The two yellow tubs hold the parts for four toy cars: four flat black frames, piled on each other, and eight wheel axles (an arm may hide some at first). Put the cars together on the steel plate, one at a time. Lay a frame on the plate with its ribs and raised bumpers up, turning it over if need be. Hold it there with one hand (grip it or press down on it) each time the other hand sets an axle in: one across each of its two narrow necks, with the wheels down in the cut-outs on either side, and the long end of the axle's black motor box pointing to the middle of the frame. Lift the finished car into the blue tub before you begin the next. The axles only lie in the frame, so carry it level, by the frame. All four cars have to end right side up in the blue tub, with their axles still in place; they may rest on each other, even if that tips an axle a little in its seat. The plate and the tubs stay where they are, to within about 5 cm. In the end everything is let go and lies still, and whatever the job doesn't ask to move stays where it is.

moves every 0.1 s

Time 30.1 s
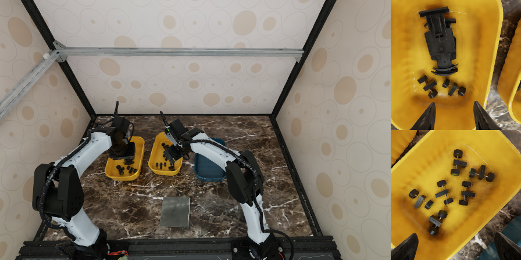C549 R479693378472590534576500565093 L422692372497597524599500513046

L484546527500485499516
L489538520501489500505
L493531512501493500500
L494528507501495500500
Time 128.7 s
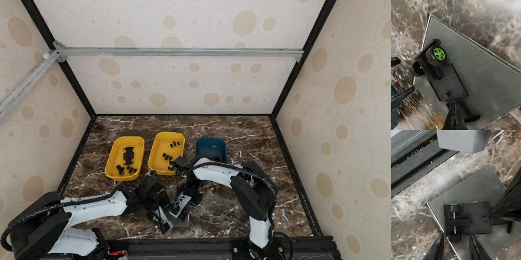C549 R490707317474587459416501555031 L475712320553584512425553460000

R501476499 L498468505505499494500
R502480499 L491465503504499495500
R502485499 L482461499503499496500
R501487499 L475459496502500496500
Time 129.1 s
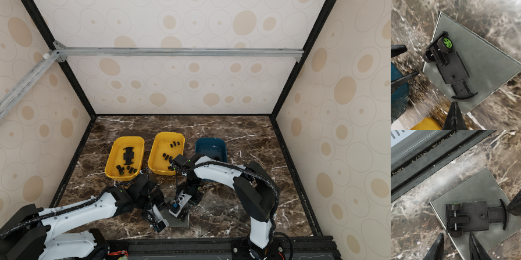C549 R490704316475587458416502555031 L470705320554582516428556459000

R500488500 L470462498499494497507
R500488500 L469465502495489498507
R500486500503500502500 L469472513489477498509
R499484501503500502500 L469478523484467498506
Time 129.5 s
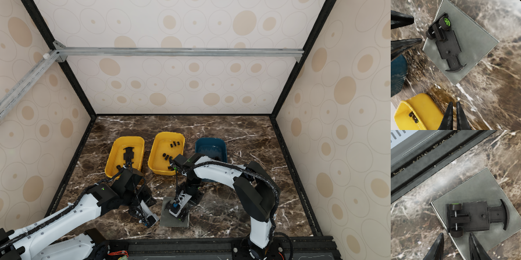C549 R490704316475587458416502555031 L459697322551584520435553445007

R495476501510502506500 L470483531479457497511
R492469502516504509500 L471486537477451497509
R486460504527508515495 L471488540477448496512
R481456505535511519495 L470488543478446496508
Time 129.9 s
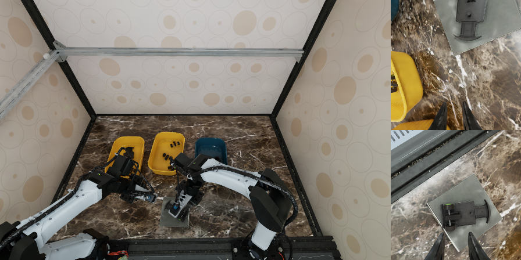C549 R489697316467589468418489556029 L450696332542588521465537414020

R478462509539514520493 L468487544480445496512
R474466515541517522493 L468487545481444497509
R476484520535517519493 L467488544482445497512
R478496523529516517493 L466488544482445498508
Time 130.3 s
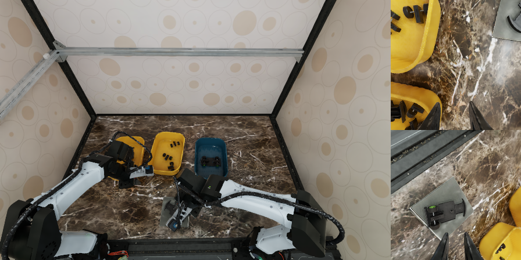C549 R485689312450586503426456551019 L438696346531593520524513404037

R482512524520513513493 L463489545482444498513
R484521522514510511493 L462488546482442498509
R485523519511508511494 L463491543484445499512
R484525516509506510495 L466493539485448499507
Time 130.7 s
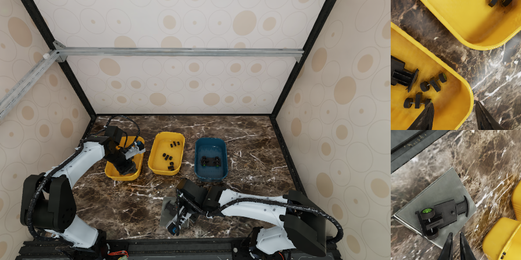C549 R484701315448584514431449552008 L427695361522596516571496429052

R485520514508504509495 L473501529488458500507
R484512513507504509495 L478507523490466500500
R484502512507503510500 L487512513494477501500
R486498512507503509500 L492514509497485501500
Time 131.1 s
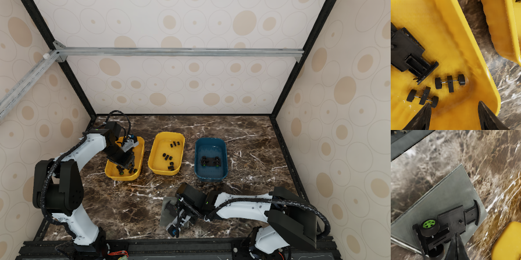C549 R483708316447583515432447551000 L422700366518598510589488456057

R489495510506503508500 L496508508501491502500
R490493509506503507500 L497506508503495502500
R492493509505503506500 L497503506503497502500
R493493508505503505500 L497501507503498502500
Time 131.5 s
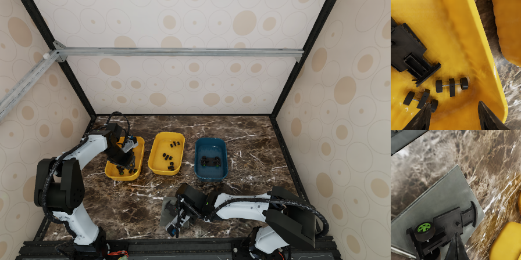C549 R482708316445582516434445551000 L422702367517598510591488460057

R494494508505503504500 L497499506503498502500
R494494508505503504500 L497498506502498502500
R494494508505503504500 L497498505502498501500
R494494508504503504500 L497498505
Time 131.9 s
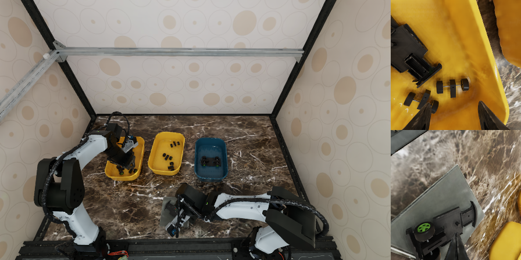C549 R482708316445582516434445551000 L422702367517598511591488460057

R494494507504503504500 L497498505
R494494507505503504500 L497498505
R494493508505503504500 L497498505
R494493508505503504500 L498498505
R494493507504503504500 L498498505
R494493507504503504500 L498498504
R494493507504503505500 L498498504
R494493507505503504500 L498498504
R494493507504503504500 L498498504
R494493507504503504500 L498498504
R494493507504503504500 L498498504
R494493507504503504500 L498498503
R494493507504503504500 L498498503
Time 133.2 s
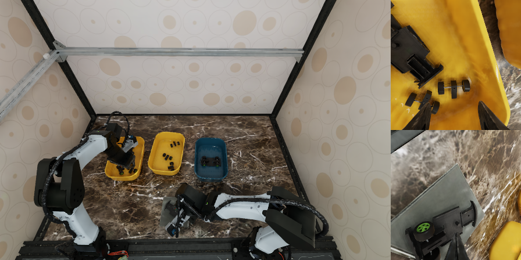C549 R482708316445582517434445551000 L422702367517598512591489461057

R494494507504503504500 L498498502
R495495505503502504500 L499498502
R497496503502501503500 L499498502
R498498501 L499498502
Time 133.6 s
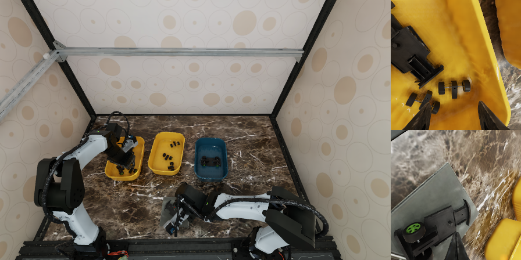C549 R481707318443580520436442551000 L422702368517598512591489461057

L499498502
L499498502
L499499502
L500501501
L501505501
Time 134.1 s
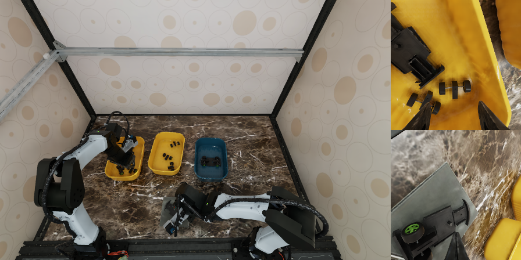C549 R480707318442579520437441551000 L421702368516598513592490461057

L501509500
L502515498
L503520496
L504522497
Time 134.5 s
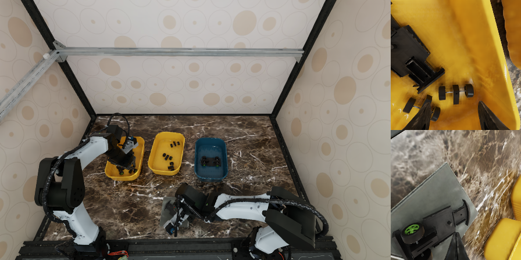C549 R480707318442579520437441550000 L421706368516598513592490462057

L504522498
L503519500
L504517501
L504513501
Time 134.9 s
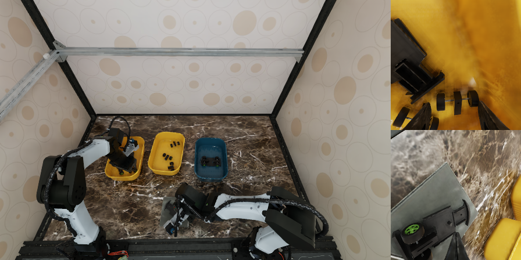C549 R480707318442579520437441550000 L421710368516598513592490462057

L504513501
L504513499
L503513498
L503513497
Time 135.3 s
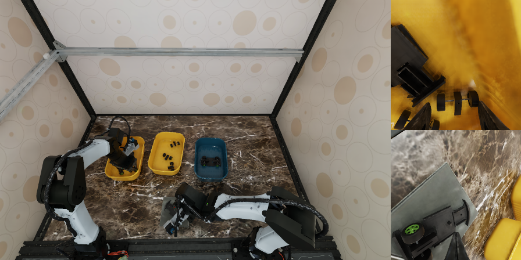C549 R480707318442579520437441550000 L422710369517597515592490462057

L503513496
L503512496
L503512496
L503512496
L503512496
L503512496
L503513496
L503512496
L503511496
L502509496
L502505496
L502501496
L501496496
L501491496
L501488495
L501485495
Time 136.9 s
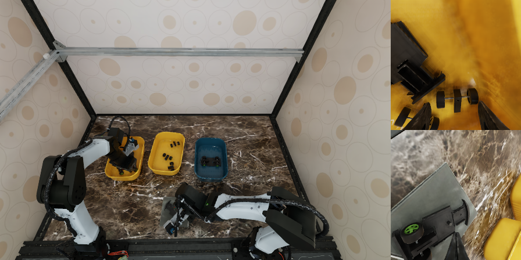C549 R480707318442579521437441550000 L421710368516598513592489463057

L501486495
L502486496
L502486498
L502486499
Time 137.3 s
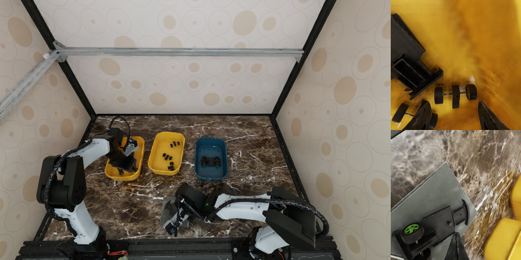C549 R480707318442579521437441550000 L421710367516598510592489463057

L502486500503502500500
L502486501503502500500
L502486501503501500500
L502486501503501500500
L502486501503501500500
L502486501503501500500
L502486501503502500500
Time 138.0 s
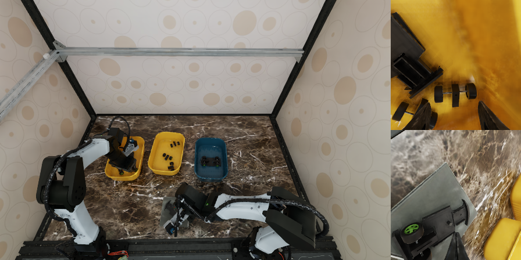C549 R480707318442579521437441550000 L421709366516598510592489463057

L502487501503501500500
L502491501
L502495501
L502497500
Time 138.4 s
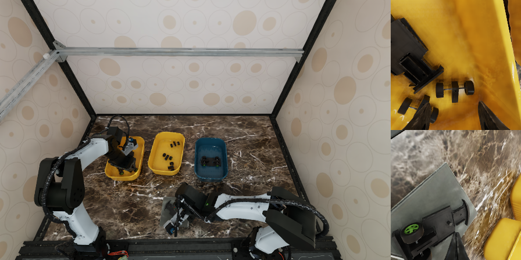C549 R480707318442579521437441550000 L421707367516598512592490463057

L502497500
L502497501
L502497501
L502497501
L502497501
L502497501
L502497500
L502497500
L501498500
L500498500
L500498500
L500498500
L501498501
L501499502502501500500
L502500503503501499500
L503501505505500498500
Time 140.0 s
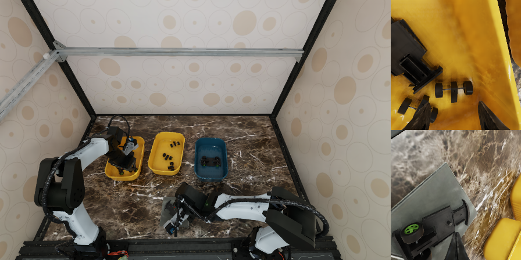C549 R480707318442579521437441550000 L422707367516598513592490462057

L504504505506500498500
L505507504506500497500
L505512501504500498500
L505513501503501498500
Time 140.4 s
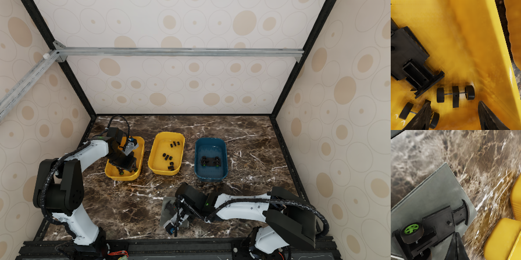C549 R480707318442579521437441550000 L422708368516597517592491462057

L505513501502501498500
L505514501
L504515500
L504516499
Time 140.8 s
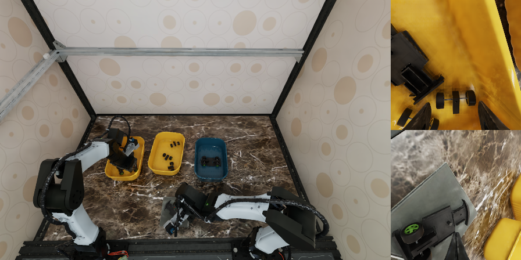C549 R480707318442579521437441550000 L422709369517597520592492461057

L504516498
L504516498
L503515497
L503515496497500498500
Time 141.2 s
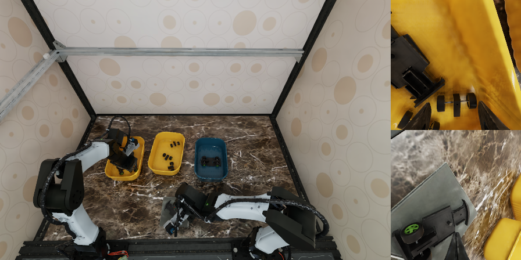C549 R480707318442579521437441550000 L422709370517596521592493461057

L503515495497500498500
L503515495497500498500
L503515495497500498500
L503515495497500498500
L503515495497500498500
L503514495497500498500
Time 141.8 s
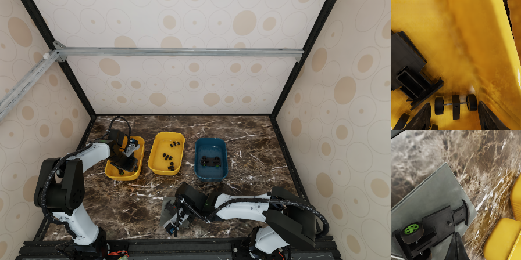C549 R480707318442579521437441550000 L423711369517596521592492461057

L502509497
L502503499
hold
hold
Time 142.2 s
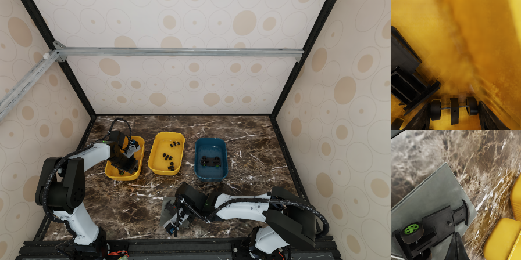C549 R480707318442579521437441550000 L423713369518596519592491461057

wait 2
L500501500500500500495
L500501500500500500495
L500501500500500500493
L500501499500500500493
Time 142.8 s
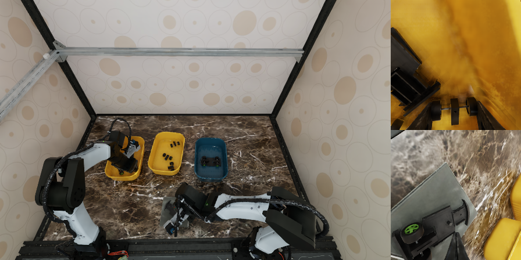C549 R480707318442579521437441550000 L423713369518596520592490461051

L500501499499500500493
L500501499499500500495
L500501499499500500495
L500501499499500500506
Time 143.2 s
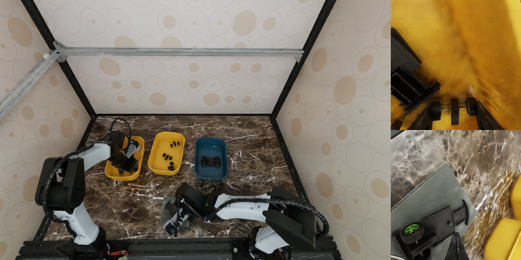C549 R480707318442579521437441550000 L423713369518596520592490461051

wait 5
L500496499
L499491499
L498478500
L496464501
L495448504
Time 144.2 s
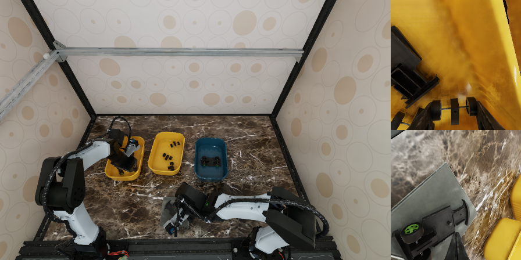C549 R480707318442579521437441550000 L423709369518597516592489462051

L493438503
L496437498502498500500
L498440492502495499500
L506455481498487497500
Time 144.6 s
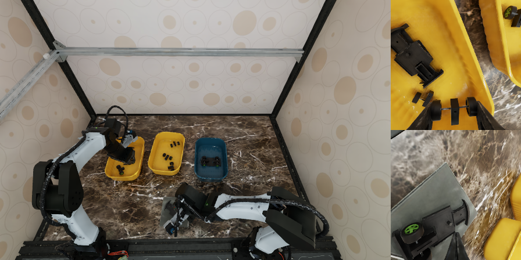C549 R480707318442579521437441550000 L423695370519597517593489464051

L515468472495479496500
L527482464492470494500
L537492459491464494500
L538501454489459494500
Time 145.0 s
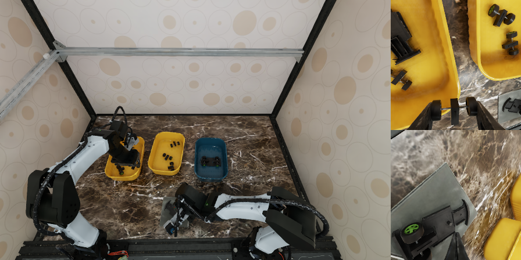C549 R480707318442579521437441550000 L434692359520597512597481488051

L537503457489455495500
L535503461490454496500
L535503465492453497500
L535503467493454497500
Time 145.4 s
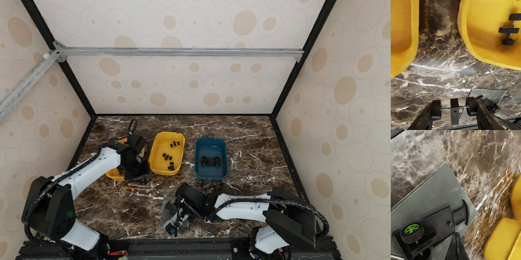C549 R480707318442579521437441550000 L449696344520598504594480527051

L535504467493454498500
L535504468494454498500
L536504468494455499500
L534504470495456499500
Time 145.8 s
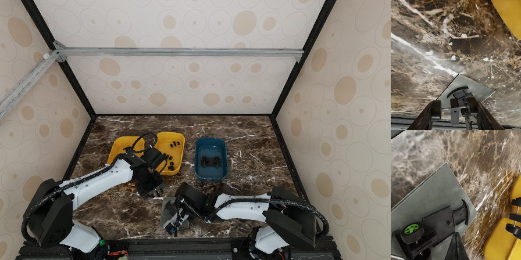C549 R480707318442579521437441550000 L462699330519598500578485561051

L532504473495458499500
L526508478496462500500
L521513482496466501500
L512517491498474502500
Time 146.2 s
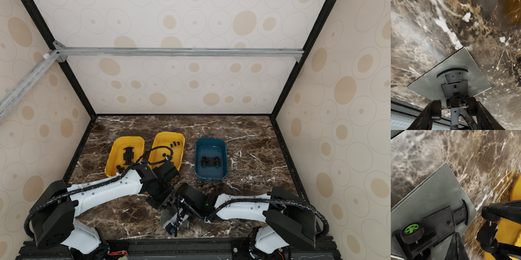C549 R480707318442579521437441550000 L472701322519598500558489581051

L506519498500481502500
L500514504502487501500
L498510506503492500500
L498505505503496500500
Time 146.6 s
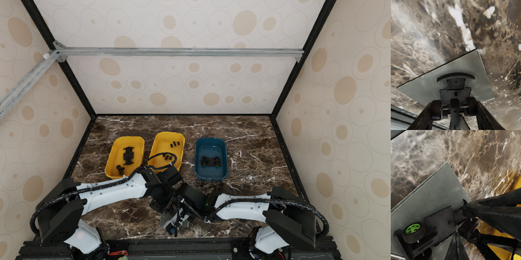C549 R481707318442579520437441550000 L474707320518598500546492588051

L498502505503498501500
L497501504502498501500
L496500503502499501500
L496500503502499501500
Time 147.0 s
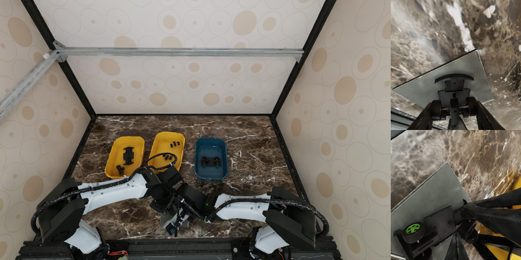C549 R481707318442579520437441550000 L475707321519598500545491589051

L496500503
L496499503
L496499503502499501500
L496500503
L496500503
L496499503
L496500503
L496499503
L496499503
L496500503
L496500503
L496499503
L496499503
L496500503
L496500503
L496499503
L496500503
L496500503
L496499503
L496499503
R500501500501500501500 L496499503
R499503500 L496500502
R498507499502500504500 L496499502
R498510498502500505500 L496499502
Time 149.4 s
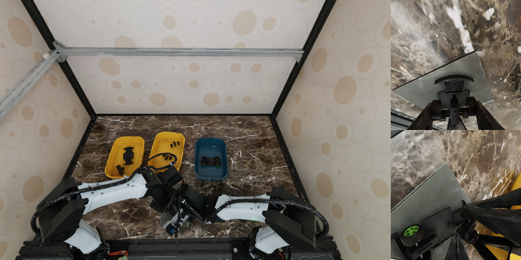C549 R480708318440577521438439549000 L474708321518598501545491589051

R498514498502501505500 L497499502
R496515499501501505500 L497499502
R496516500500501503500 L497500502
R499517501 L496500503
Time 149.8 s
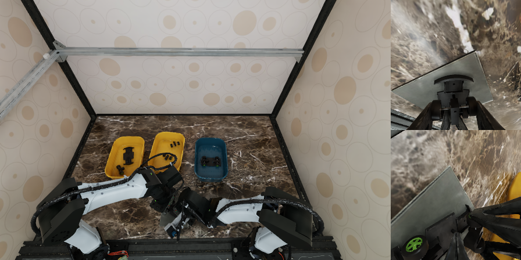C549 R479711317436573523442434548000 L475708321518598501545491589051

R500514501 L496502503501500500500
R501512500 L495504504501501500500
R502511500 L495507504501502500500
R503511499498501497500 L494508505501503499500
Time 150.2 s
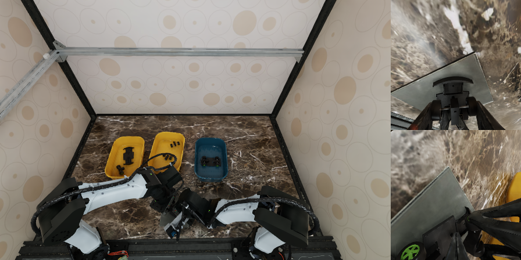C549 R478711318434572523443433547000 L475708321519598502545490589051

R505513498498501496500 L495508505
R507514497497501495500 L496507504
R510517496497501494500 L498505503
R512520495496501492500 L498504502
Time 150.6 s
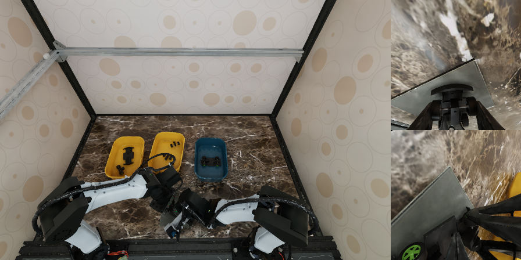C549 R479712318435572523443433547000 L474710322519598502546489588051

R513521495496501492500 L497503502
R514521495496501491500 L496502502
R513520495496501492500 L496502501
R512519495496501492500 L496501501
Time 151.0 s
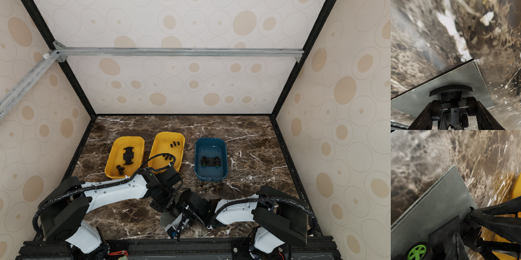C549 R479713317436573523442434548000 L474711322520598502546489588051

R512518496496501493500 L496501501
R512518496496501493500 L496501501
R511518495496501493500 L496501501
R512518496496501493500 L496501501
R512518496496501493500 L496501501
R512518495496501493500 L497500501
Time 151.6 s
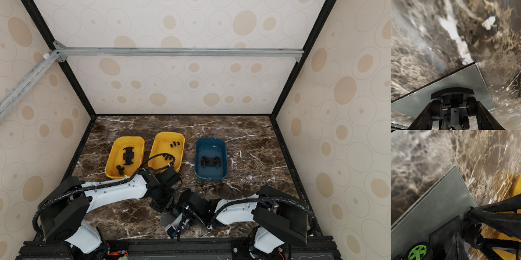C549 R479713317436573523442434548000 L473711322520598502547489588051

R512518496496501493500
R511518496496501493500
R511518495496501493500
R511518496496501493500
R511518496496501493500
R512518496496501493500
R511518496496501493500
R511518496496501493500
R511518496496501493500
R511518496496501493500
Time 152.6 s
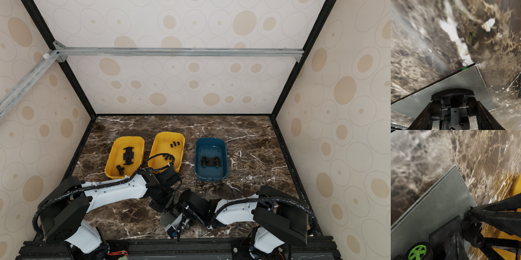C549 R479713317436573523442434548000 L473712323519598502547489588051

R511518496496501493500
R512517495497501493500
R512516495496501493500
R513516495496501492500
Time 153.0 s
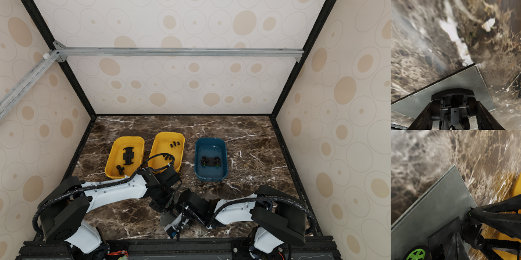C549 R479713318435573523443434548000 L473712323519598502547489588051

R513515495497501493500
R513515495497501493500
R513515495497501493500
R513515495497501492500 L500499500500500500516
R513515495497501492500 L500500500500500500516
R512515495497500493500 L500500500500500500510
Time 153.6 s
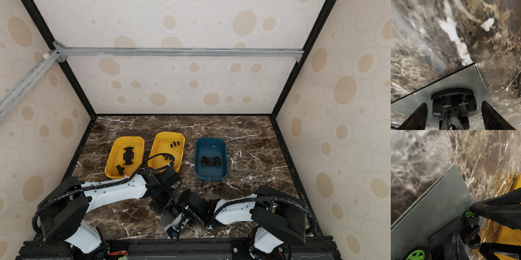C549 R479714318436573523443434549000 L473711323520598502547489588066

R512515494497500493500
R512515495497500493500
R512515494497500493500
R512515494497500493500
R512515494497500493500
R512514494497500493500 L500499500
R512514494497500493500 L500497500
R510511495497500494500 L500494499
R507509496498500495500 L499491499
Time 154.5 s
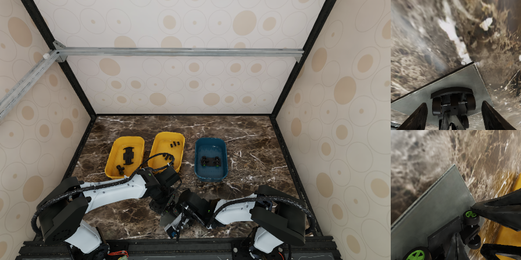C549 R479714318436573523443434549000 L473711323520598502547488588066

R504502498499500498500 L500485499
R501496499500500500500 L500481499
R499490500501500502500 L500476500
R497484501502500504500 L500473501501501500500
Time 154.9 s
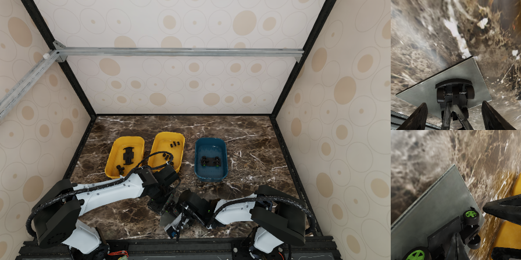C549 R479714318436573523443434549000 L472706322520598502547488588066

R496478502502500505500 L492473506504505500500
R495473502503500507500 L483474512506509501500
R494466503503500508500 L468477523511516502506
R493461503504500508500 L458480532515523503506
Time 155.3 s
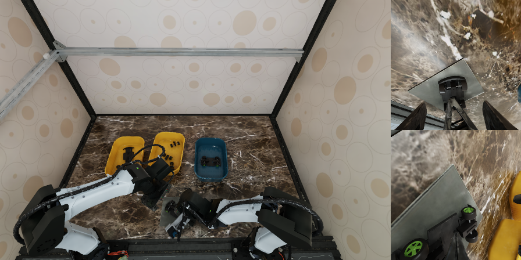C549 R480712317436573523443434549000 L468700325521598505551485585068

R494461503499504507507 L452484538518528505507
R494461504495508505507 L449489537519531508500
R493464505487517504514 L447493536519534513507
R493467505480525503511 L445493539520536515505
